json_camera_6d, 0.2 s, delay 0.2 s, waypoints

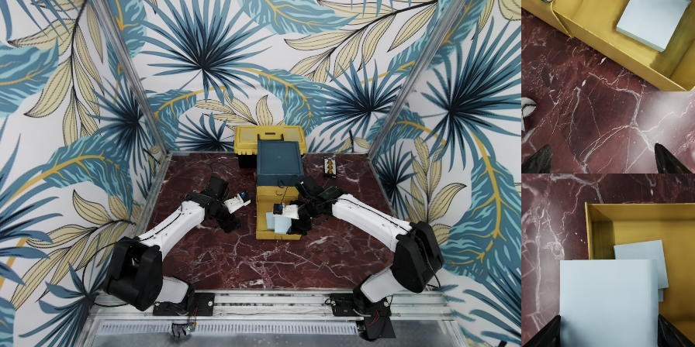R 110 189 829, -47 50 73, 5 -81 59, 74. L -105 173 853, 36 36 86, 52 68 -51, 82. Camera 877, 2 -64 -77
{"right": {"position": [0.110, 0.189, 0.829], "rotation": [-0.883, -0.308, -0.355, 0.047, -0.809, 0.586], "gripper": 0.074}, "left": {"position": [-0.105, 0.173, 0.853], "rotation": [0.772, -0.633, -0.057, 0.523, 0.684, -0.509], "gripper": 0.082}}

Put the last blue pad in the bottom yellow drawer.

{"right": {"position": [0.113, 0.172, 0.913], "rotation": [-0.867, -0.243, -0.436, -0.059, -0.818, 0.572], "gripper": 0.056}, "left": {"position": [-0.104, 0.174, 0.854], "rotation": [0.774, -0.631, -0.053, 0.523, 0.685, -0.507], "gripper": 0.082}}
